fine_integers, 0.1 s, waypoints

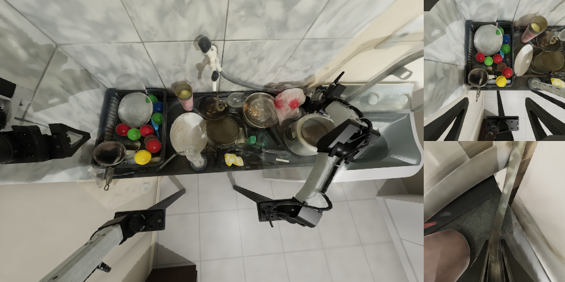R 571 -602 7, 56 -3 -83, -42 -87 -25, 19. L 281 355 380, 46 -1 -89, 0 -100 1, 94. Camera 172 10 666, 27 -5 -96, -6 -100 3
57053,-60215,746,-27989,7508,-8649,1909,28104,35490,38031,30411,-8,7496,9390

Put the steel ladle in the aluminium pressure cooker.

56836,-60399,707,-28018,7458,-8705,0,28094,35468,38049,30402,-12,7502,9400
